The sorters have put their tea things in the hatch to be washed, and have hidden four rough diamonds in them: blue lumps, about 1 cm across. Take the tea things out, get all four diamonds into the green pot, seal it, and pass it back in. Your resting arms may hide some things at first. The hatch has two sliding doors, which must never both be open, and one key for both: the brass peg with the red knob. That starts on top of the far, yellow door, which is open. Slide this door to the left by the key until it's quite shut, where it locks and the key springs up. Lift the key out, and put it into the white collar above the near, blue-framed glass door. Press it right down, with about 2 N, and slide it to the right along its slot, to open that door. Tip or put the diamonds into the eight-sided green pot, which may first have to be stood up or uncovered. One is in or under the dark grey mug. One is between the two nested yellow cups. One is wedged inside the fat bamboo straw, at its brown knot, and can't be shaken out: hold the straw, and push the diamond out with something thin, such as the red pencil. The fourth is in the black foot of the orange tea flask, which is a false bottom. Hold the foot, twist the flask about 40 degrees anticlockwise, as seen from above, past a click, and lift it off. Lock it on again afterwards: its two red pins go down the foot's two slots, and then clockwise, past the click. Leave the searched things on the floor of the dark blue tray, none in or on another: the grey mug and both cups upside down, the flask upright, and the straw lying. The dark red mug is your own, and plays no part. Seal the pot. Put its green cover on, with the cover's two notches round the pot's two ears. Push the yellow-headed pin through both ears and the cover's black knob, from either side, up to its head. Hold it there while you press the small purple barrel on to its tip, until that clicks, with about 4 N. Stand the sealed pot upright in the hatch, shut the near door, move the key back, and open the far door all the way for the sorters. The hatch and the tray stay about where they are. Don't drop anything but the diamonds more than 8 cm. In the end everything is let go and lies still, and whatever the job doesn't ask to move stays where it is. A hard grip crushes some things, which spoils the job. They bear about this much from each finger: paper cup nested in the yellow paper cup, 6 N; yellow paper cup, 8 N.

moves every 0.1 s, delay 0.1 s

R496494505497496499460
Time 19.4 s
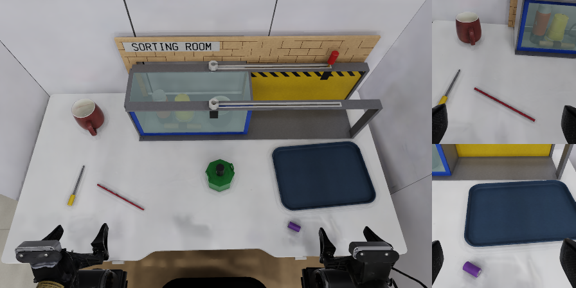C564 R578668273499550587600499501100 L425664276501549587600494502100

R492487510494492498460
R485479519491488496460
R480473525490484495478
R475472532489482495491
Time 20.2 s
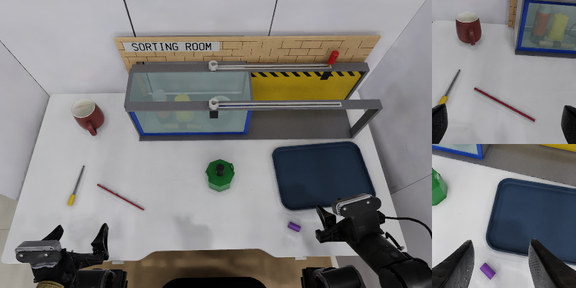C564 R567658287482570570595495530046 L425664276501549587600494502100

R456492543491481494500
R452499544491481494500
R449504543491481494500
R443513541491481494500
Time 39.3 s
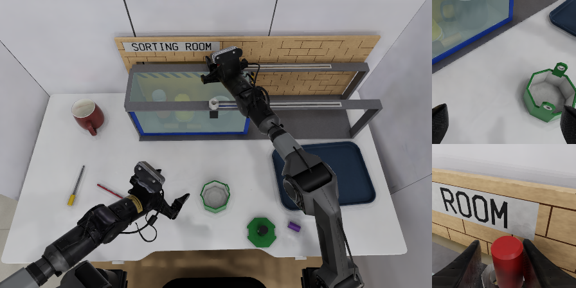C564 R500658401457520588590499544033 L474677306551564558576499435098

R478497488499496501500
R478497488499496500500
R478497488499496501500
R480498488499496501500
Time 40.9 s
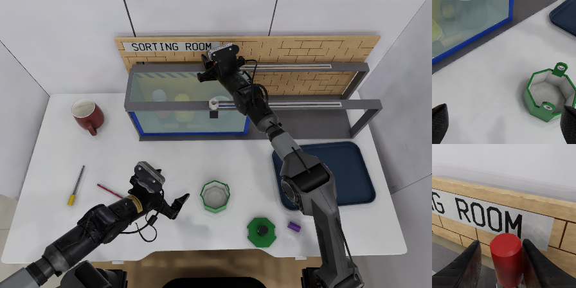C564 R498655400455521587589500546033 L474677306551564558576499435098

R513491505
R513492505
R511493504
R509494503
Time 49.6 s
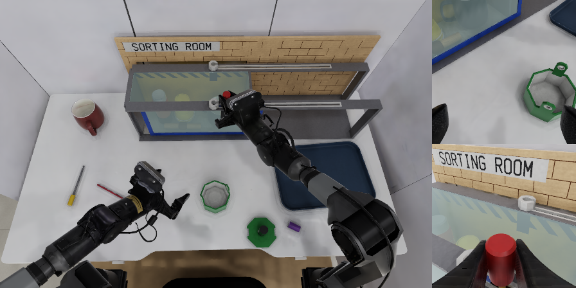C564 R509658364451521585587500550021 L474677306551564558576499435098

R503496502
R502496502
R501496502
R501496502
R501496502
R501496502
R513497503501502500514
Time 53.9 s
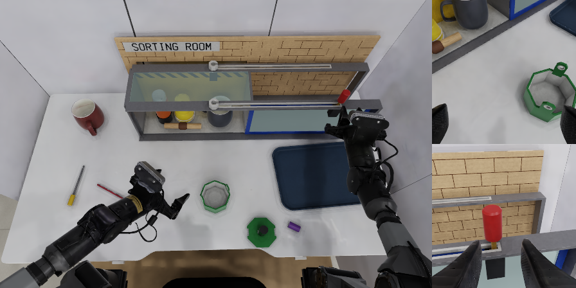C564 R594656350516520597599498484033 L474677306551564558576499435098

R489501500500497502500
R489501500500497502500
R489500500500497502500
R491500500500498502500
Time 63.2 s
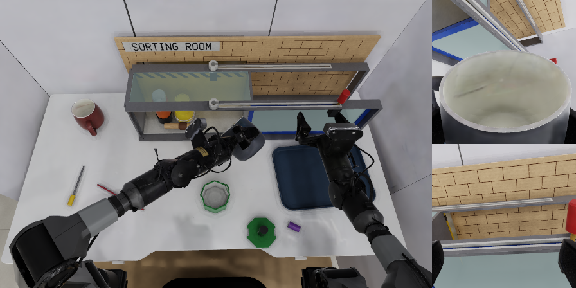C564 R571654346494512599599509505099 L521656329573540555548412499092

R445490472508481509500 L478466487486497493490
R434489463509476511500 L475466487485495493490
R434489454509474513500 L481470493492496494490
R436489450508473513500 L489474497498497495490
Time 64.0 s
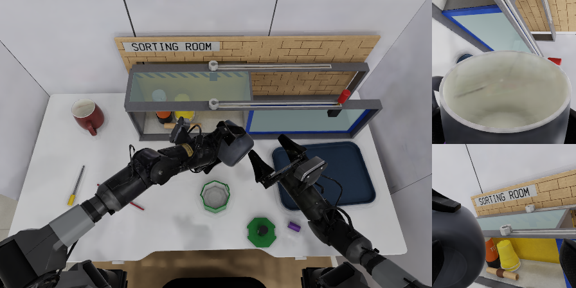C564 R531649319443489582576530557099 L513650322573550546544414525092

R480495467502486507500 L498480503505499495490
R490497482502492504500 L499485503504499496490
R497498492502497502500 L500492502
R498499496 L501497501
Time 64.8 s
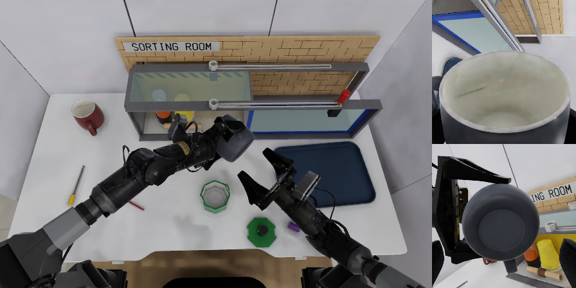C564 R524647309433481572564535569099 L512645323575545549540411521092

hold
hold
hold
hold
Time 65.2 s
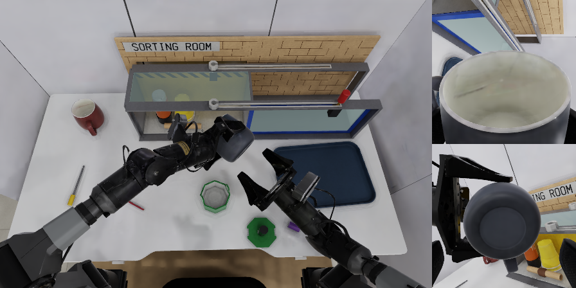C564 R524647308433481572564534569099 L512645323575545549540411521092

R496499505500499498500
R492497509500499497500
R485494515501498496500
R482491520501498495500
R482491521501498496500
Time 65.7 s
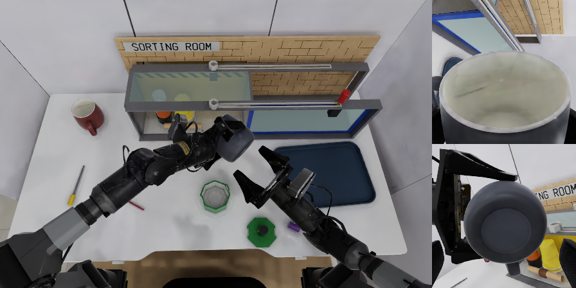C564 R521647310431482570563532570099 L512645323575545549540411521092

R483492520501499497500
R487494516
R490495513
R494497509
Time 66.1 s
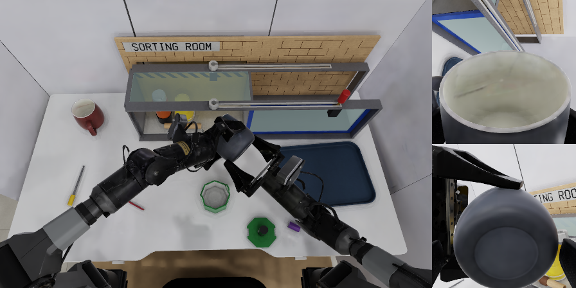C564 R516645316429484568563528572099 L512645323575545549540411521092

R497497506
R499497504
R500497504
R500497504
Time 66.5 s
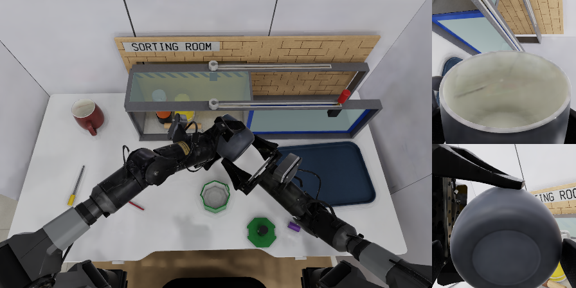C564 R515645317429484568563528572099 L512645323575545549540411521092

R500497504
R500498503
R500498502
hold
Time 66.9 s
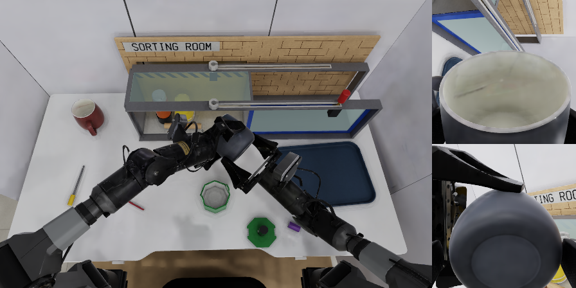C564 R514644317429484568563527572099 L512645323575545549540411521092

hold
hold
hold
R502498500500500500479
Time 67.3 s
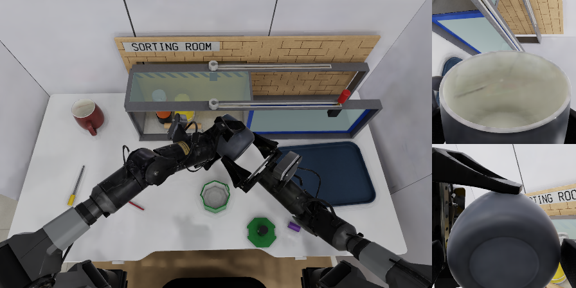C564 R515644318429484569564528572099 L512645323575545549540411521092

R503495501500500500479
R502495500500499500487
R502495499500499500487
R502495498500499500487
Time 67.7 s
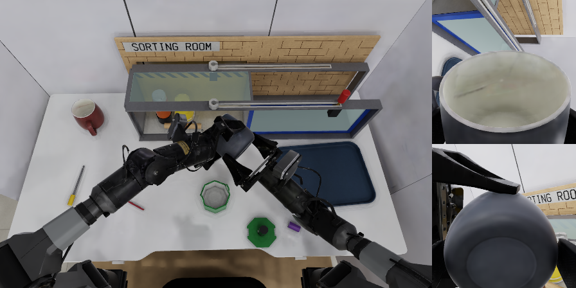C564 R515644318429485569564528571092 L512645323575545549539411522092

R502496498
R502496498
R502496498
R502496498
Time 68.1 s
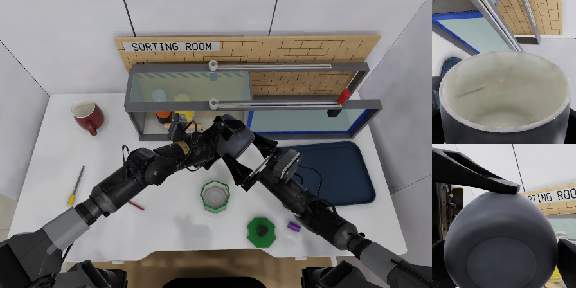C564 R515644318429486569564528572092 L512645323575544549539410522092

R501497498
R501497499 L499502499
R500498499 L499502499
R500498499 L499502499
R500498499 L499502499
R500498499 L499502499
R500498499 L500502499
R500498499 L500502499
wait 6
L499502500
hold
hold
hold
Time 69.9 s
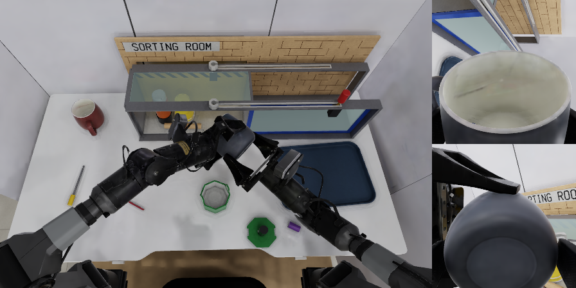C564 R515643318429486569564527572092 L513644323575544549538410522092

R500498500 L500503499499500501514
R501496500501500502490 L500505499499500502508
R501496500 L500505499498500501506
R500496500 L501505499495499499500
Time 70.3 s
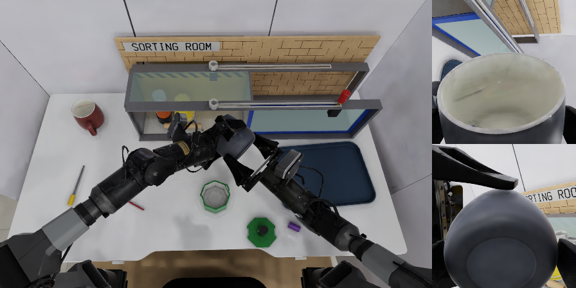C564 R515644318429486569563530572092 L512644323574544550541411518098

R500496500503500499490 L495501495494499498500
R500496501503501499490 L490498491494498498500
R500496501 L481494485493498498500
R499496500 L476492480492498498500
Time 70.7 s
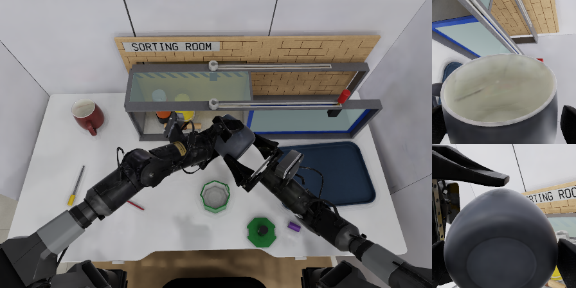C564 R515644318429485569563530572092 L510642322575543551542411515099

R500497501 L473491479492498498500
R500497501 L472490478492498498500
R499497500 L476493481492498498500
R499497500 L480496483491498498500
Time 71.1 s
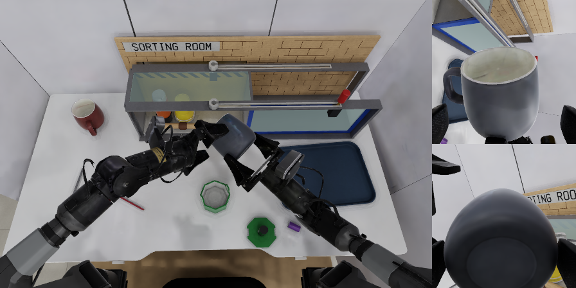C564 R516643318429485569564528572092 L501636316575543551542410514099

R498507490493497506490 L489502489491498498500
R496517479485494511490 L496506494491498498500
R498532465474491517490 L500508497491498498500
R500544457466489520490 L501508498491498498500
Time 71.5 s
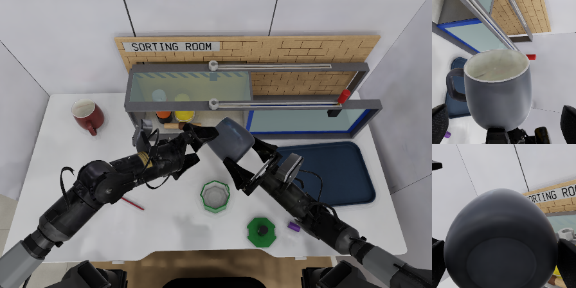C564 R515645314428485568559537571092 L496633313575543551542410515099

R506552453461490521490 L498519500496501506500
R510554452459490521490 L494531502501504514500
R509557463462494513490 L489543504508509525500
R506560474466497505490 L486551505512513531500
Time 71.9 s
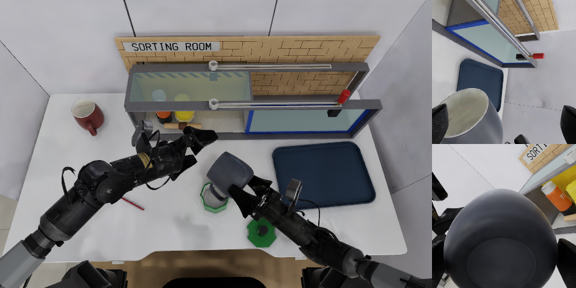C564 R515658300424493565542571557092 L495636313573546550546412513099

R500558489473499494490 L484555505512516535500
R496559499477500485490 L482557505512518536500
R492551504480500479490 L480556503511519535500
R489539507481500478490 L478555502510520535500
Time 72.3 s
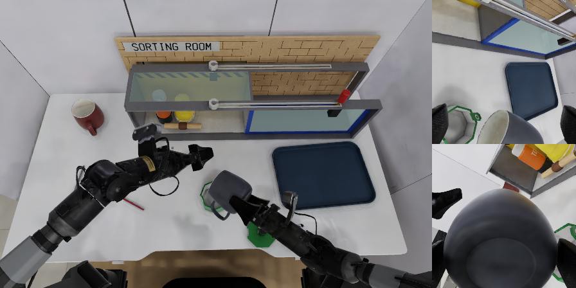C564 R516675295424515563542585531092 L489652314561563548577439483099

R489521507483499479490 L476553500508521534500
R490511505484498480490 L474551500506522534500
R492505503484498479490 L472550498505524534500
R493501502484498479490 L470548497504524534500
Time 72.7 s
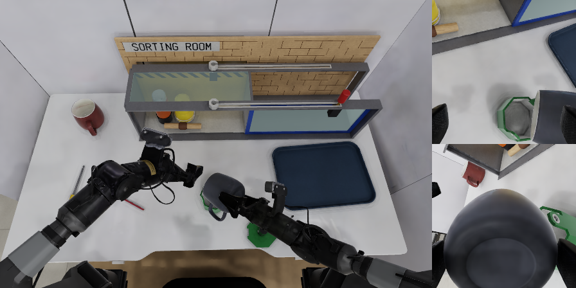C564 R512680298429541557559580516092 L481666315546577544585475454099

R494500504484499478490 L469547495502525533500
R494502505483499477490 L467545494501526533500
R494506507483499476490 L466543492499527532500
R495509507483499475490 L465541491498527532500
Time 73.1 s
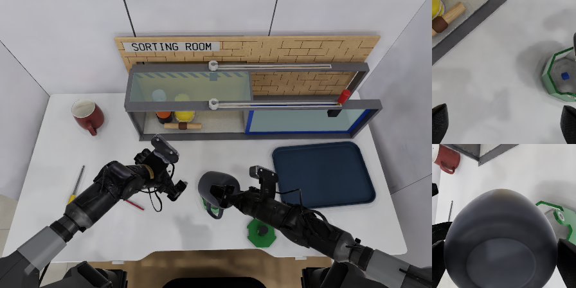C564 R508676300438562548573568505092 L471679314529587539569510428099

R497510505484499477490 L464538490496527531500
R499510503485500479490 L463536489495528530500
R503511501490500485490 L462534488493528530500
R506512499494500490490 L461533487491529529500
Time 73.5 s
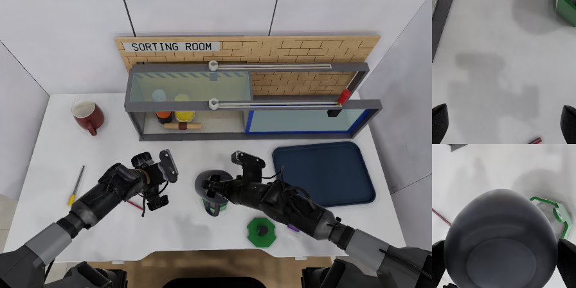C564 R504676303451579537585553497092 L459689312510594533533528410099

R507512498496500494490 L460530486489529529500
R507511498497500495490 L460528485488529528500
R506510498497500495490 L459525484487529528500
R506510498497500495490 L459523484486529527500
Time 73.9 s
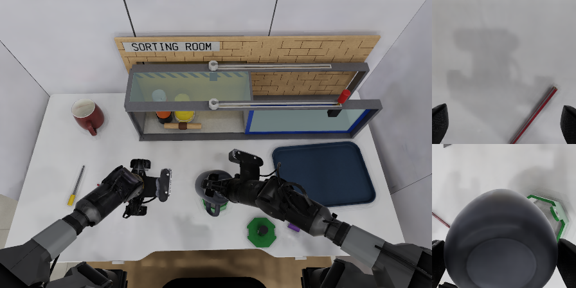C564 R504676303453581535586551496092 L449696309494596527495527404099

R505508499498501496490 L462519485485525524500
R504505499 L466517485485522522500
R502502500 L477512488489512515500
R502502500 L487508491493504508500
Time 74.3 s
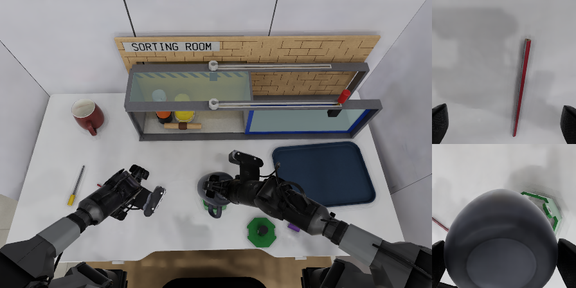C564 R505678302456584533588548495092 L437701306476595521454508412099

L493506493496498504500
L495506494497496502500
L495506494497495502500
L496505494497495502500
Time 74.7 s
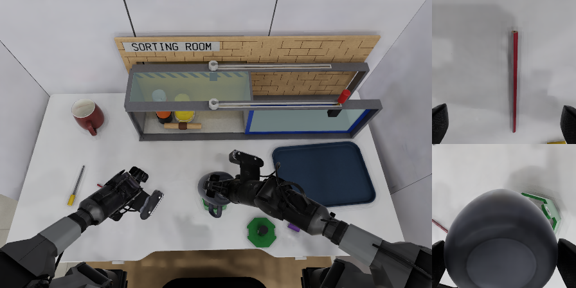C564 R506678302457584534588548494092 L435702305473594520450504414099

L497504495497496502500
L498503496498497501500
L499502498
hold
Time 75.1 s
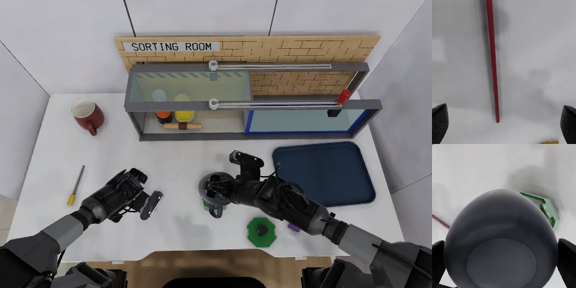C564 R506679302457584533588547494092 L434703304471594517452501412099

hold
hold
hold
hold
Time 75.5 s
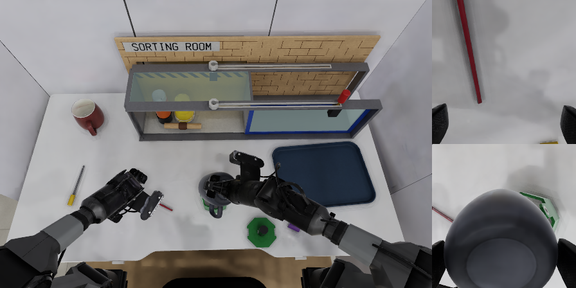C564 R506679302457584533588547494092 L434703304471594517452501412099

hold
R499488501 L520501498495499491460
R499478501 L538502497490498482460
R504464504499502500490 L555499500488499475460
